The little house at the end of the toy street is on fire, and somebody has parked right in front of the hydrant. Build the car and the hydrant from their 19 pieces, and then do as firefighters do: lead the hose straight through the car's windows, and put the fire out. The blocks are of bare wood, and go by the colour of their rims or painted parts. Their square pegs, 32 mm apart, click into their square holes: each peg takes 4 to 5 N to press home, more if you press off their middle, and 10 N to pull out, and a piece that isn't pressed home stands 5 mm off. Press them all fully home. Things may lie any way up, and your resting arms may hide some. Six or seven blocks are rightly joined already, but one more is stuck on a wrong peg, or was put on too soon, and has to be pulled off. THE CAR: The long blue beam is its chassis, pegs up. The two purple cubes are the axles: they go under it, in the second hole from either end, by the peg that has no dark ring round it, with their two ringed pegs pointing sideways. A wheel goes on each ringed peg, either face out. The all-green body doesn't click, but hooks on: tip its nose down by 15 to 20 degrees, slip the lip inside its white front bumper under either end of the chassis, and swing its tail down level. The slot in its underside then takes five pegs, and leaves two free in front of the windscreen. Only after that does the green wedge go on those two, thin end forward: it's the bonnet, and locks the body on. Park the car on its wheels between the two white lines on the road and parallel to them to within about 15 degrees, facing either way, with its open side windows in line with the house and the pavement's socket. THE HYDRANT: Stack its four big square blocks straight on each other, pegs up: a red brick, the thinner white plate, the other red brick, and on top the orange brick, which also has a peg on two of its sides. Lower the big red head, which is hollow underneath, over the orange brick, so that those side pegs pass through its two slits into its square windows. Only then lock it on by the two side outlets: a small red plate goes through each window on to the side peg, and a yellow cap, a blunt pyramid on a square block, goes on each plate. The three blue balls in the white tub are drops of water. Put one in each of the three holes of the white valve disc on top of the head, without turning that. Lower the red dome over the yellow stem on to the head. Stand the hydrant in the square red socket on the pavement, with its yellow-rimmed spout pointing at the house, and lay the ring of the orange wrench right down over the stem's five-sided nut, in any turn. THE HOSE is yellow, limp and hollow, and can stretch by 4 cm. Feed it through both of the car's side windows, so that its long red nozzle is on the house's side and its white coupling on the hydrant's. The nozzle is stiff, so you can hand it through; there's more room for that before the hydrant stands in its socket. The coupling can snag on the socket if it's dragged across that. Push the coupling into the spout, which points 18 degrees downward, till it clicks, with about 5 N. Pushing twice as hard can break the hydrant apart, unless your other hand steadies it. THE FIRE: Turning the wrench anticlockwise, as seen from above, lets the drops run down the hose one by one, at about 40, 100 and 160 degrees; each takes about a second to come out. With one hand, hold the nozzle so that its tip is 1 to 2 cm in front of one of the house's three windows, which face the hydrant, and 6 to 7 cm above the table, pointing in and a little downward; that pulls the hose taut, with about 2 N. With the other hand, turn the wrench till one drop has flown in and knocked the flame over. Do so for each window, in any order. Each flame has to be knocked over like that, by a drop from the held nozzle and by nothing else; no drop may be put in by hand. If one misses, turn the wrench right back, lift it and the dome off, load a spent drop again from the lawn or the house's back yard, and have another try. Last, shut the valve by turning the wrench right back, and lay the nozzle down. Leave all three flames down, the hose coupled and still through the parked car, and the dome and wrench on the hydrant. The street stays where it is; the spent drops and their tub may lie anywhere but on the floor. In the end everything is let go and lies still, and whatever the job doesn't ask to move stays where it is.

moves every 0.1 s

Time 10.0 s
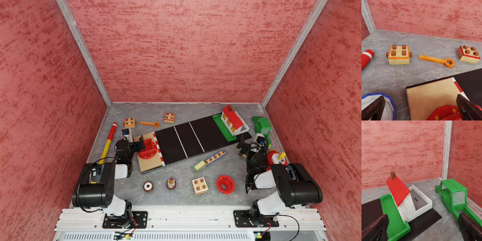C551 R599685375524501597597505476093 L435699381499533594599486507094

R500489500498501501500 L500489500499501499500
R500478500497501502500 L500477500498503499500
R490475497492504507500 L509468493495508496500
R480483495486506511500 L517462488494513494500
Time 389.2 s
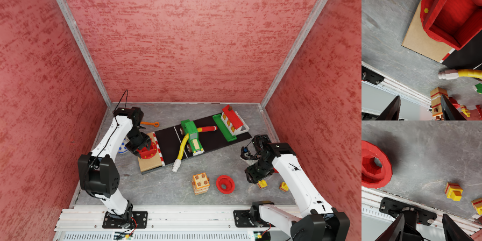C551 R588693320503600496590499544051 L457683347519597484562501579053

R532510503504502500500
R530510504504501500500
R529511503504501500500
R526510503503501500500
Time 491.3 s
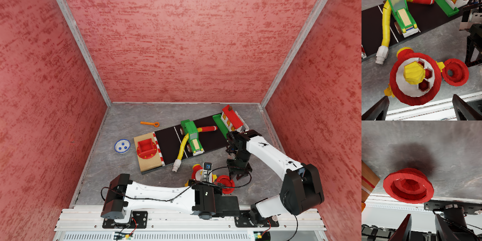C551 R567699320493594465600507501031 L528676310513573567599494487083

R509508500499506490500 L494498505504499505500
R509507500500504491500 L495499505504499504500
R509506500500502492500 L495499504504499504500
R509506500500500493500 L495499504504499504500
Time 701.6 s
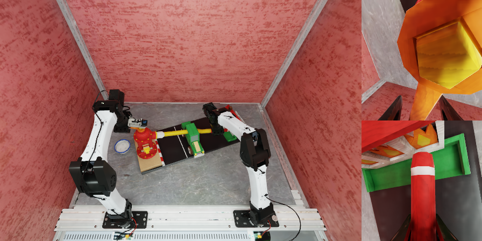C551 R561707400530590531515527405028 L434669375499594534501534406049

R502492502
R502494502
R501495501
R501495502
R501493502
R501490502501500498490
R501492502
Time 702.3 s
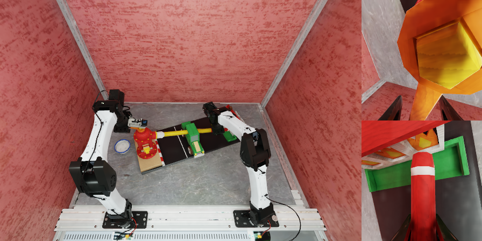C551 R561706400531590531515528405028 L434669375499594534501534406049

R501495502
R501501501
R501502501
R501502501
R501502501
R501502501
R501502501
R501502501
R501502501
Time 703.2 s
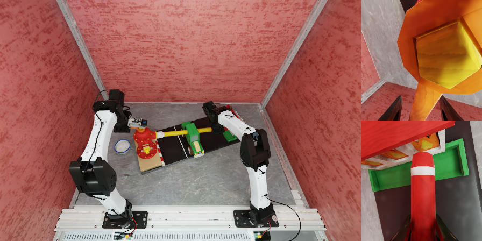C551 R561705400531589532516528405028 L434669375499594534501534406049

R501502501
R501503501
R500502500
R500502500
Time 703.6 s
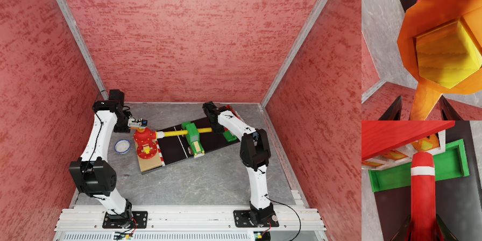C551 R561705400532589532516528405028 L434669375499594534501534406049

hold
hold
L499500495500494498482
L498500490500488496482
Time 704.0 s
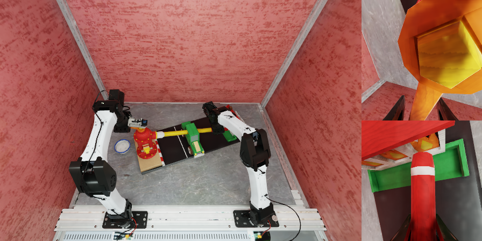C551 R561705400532589532516528405028 L434669375499594534503534406036

L497500485500482494490
L498498480501478492500
L499497475500475491500
L500497473499474490500
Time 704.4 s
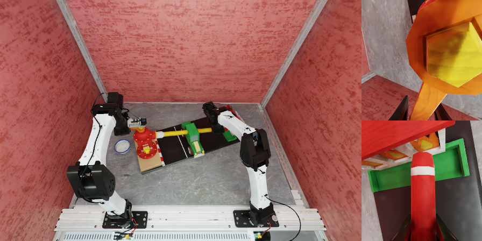C551 R561706400532589532516528405028 L433670372498594535520534408032

L502497474499474490500
L504498473499474490500
L506498472499474489500
L508499473499474489500
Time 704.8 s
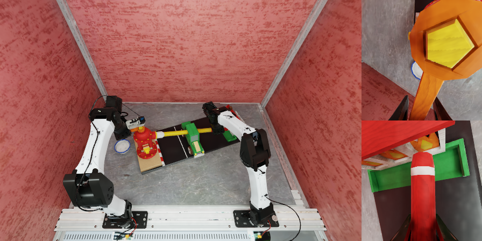C551 R561706400532589532516528405028 L434669366499594535547532418032

L509499474499474489500
L510499475498474489500
L512499476498475489500
L512500477498476490500
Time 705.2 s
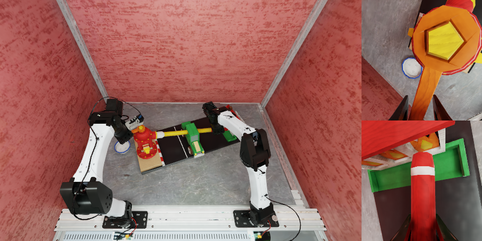C551 R561706400532589532516528405028 L436668362499593536566527430032

L510500480498481492500
L509500482497484493500
L509500485497486493500
L509501484498486493500
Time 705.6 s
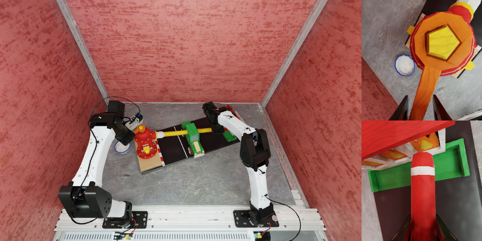C551 R561706400532589532516528405028 L439668359500593536580521444032

L509501485498490495500
L509501485498490495500
L510500486498489495500
L508501487498491496500
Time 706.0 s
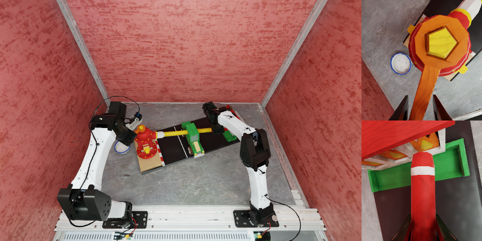C551 R561706400532589532516528405028 L440668358501593536586518451032

L506501487498494497500
L504502489497497498500
L503502490497499499500
L504502490
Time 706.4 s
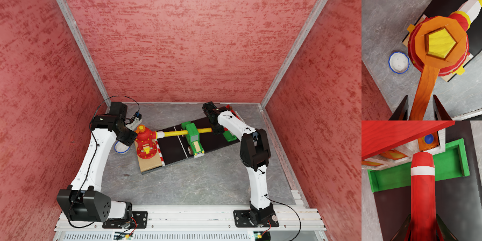C551 R561706400532589532516528405028 L441668358501593536588516455032

L504502490
L503502490
L503502490
L503502490
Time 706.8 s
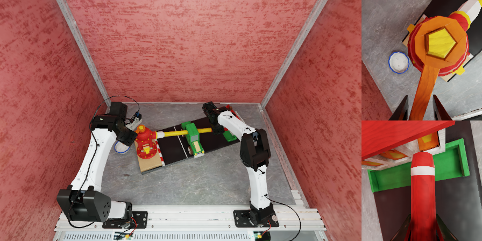C551 R561706400532589532516528405028 L441668358501593536588516456032

L503502490
L504502490
L503501491
L502501492
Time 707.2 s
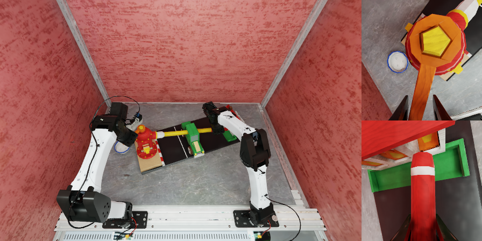C551 R561706400532589532516528405028 L442668357501594535588516455032

L501501493
L501501494
L501501494
L501501494
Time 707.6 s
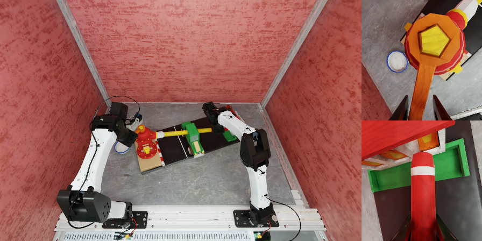C551 R561706400532589532516528405028 L442668356501594535588515455032

L501501495
L501501495
L501501495
L501501495
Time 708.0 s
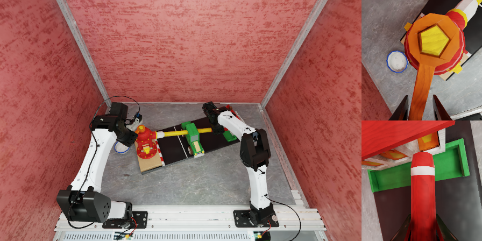C551 R561706400532589532516528405028 L442668356502594535588515455032

L501501495
L501501495
L500500496
L499500497
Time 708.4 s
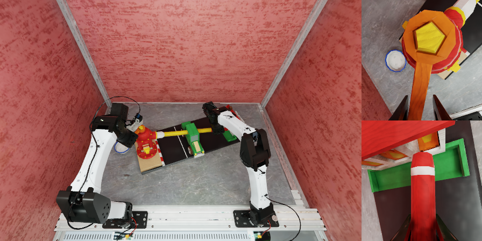C551 R561705400532589532516528405028 L442668355502594534588515455032

hold
hold
hold
hold
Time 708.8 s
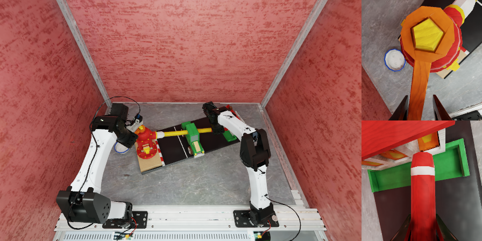C551 R561705400532589532516528405028 L442668355502594533588514455032

hold
hold
hold
hold
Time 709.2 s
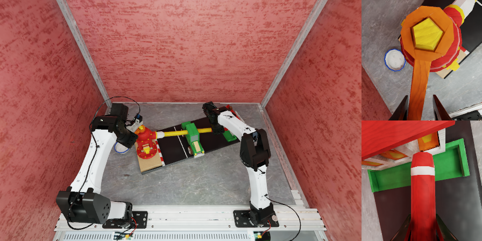C551 R561705400532589532516528405028 L442668355502594533588514455032

hold
hold
hold
hold
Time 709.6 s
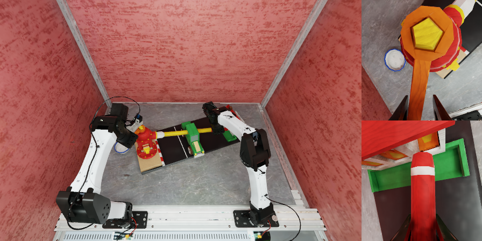C551 R561705400532589532516528405028 L442668355502594533588514455032

hold
hold
hold
hold
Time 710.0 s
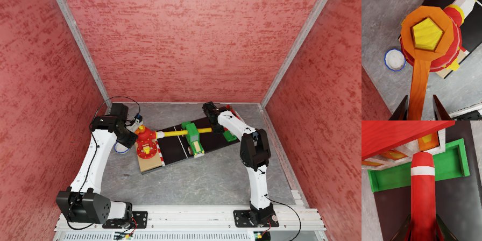C551 R561705400532589532516528405028 L442668355502594533588514455032

hold
hold
hold
hold
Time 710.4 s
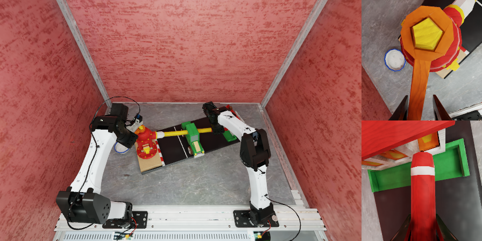C551 R561705400532589532516528405028 L442668355502594533588514455032

hold
hold
hold
hold
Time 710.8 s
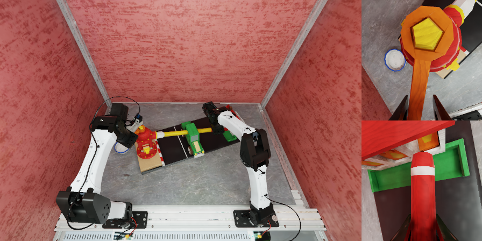C551 R561705400532589532516528405028 L442668355502594533588514455032

hold
hold
hold
hold
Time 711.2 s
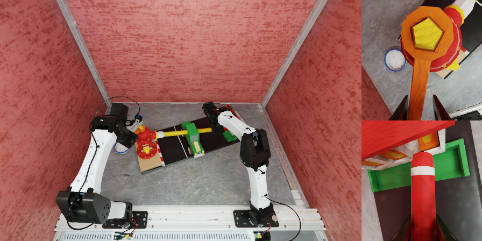C551 R561705400532589532516528405028 L442668355502594533588514455032

hold
hold
hold
hold
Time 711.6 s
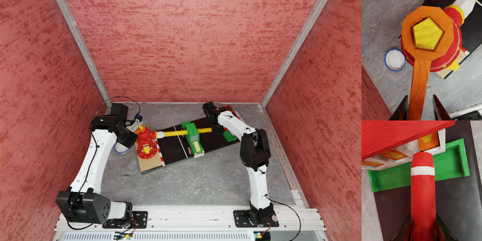C551 R561705400532589532516528405028 L442668355502594533588514455032

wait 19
R500500506500499500490
R499500511500497499490
R498499517500495499490
R499501522500494498490
R500508523498493497490
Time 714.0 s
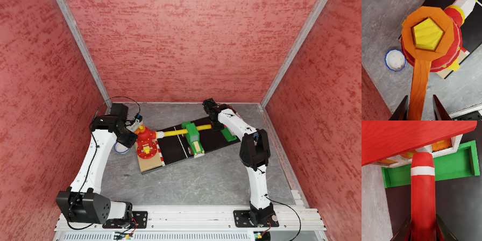C551 R560701404530588536519532407028 L442668355502594533588514455032

R502515521496493496490
R503518514495495497490
R503516513496496497490
R503514513497496498490
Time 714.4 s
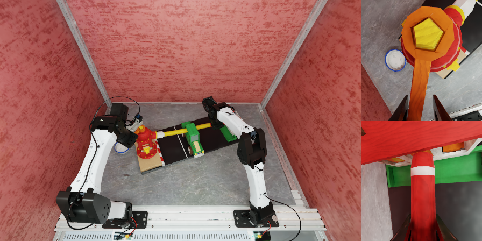C551 R559701408530588537525530408028 L442668355502594533588514455032

R502513513497497498490
R503514509497498498490
R503515507497499499490
R501516503
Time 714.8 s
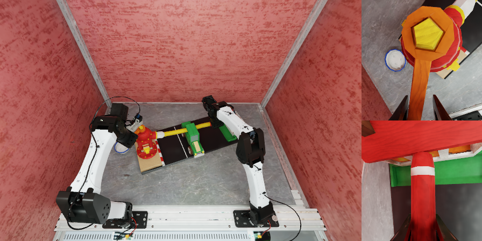C551 R559701410530588538528530409028 L442668355502594533588514455032

R498516502497499501490
R498517502497499501490
R496517501497498502490
R493518499497498503490
R494517499497498503490
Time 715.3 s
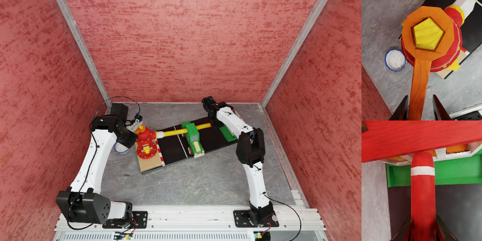C551 R560703409531588536528528408028 L442668355502594533588514455032

R493513501498498503490
R493509503499498503490
R493509504499498503490
R493509504499498503490
R493509504499498503490
R493509504499498503490
R493509504499498503490
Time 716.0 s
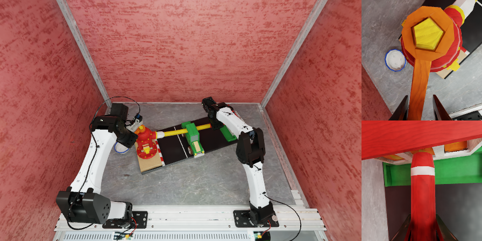C551 R559703408530589535528527408028 L442668355502594533588514455032

R493508504499498503490
R495508503
R496507503
R498507503
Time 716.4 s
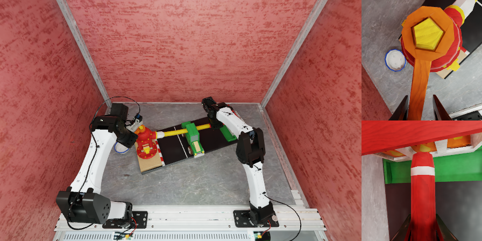C551 R558704409528589535529527408028 L442668355502594533588514455032

R498507503
R498506503
R499506503
R499506503
R499507502
R499507502
R499507502
R499507502
R499507502
R499506502
R499506502
R499505502
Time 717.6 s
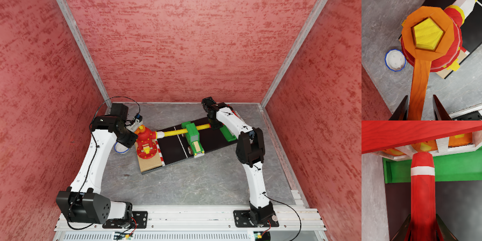C551 R558704409527590535529527408028 L442668355502594533588514455032

R499505502
R499504502
R499504501
R499506503
R498508505
R499507504
R499505502
